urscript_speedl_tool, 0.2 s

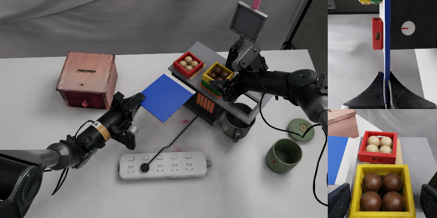R 159 649 491, -63 54 56, 66 -1 75, 78. L -68 687 435, 66 8 75, -5 100 -7, 4. Camera 847, 0 86 51, 100 0 0

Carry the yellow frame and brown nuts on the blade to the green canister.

speedl(in_tool([-0.001, 0.001, -0.003, 0.00, 0.00, 0.00]), a=5) # right
rq_move(54) # right
speedl(in_tool([0.128, -0.032, -0.016, 0.04, -0.02, 0.01]), a=5) # left
rq_move(255) # left
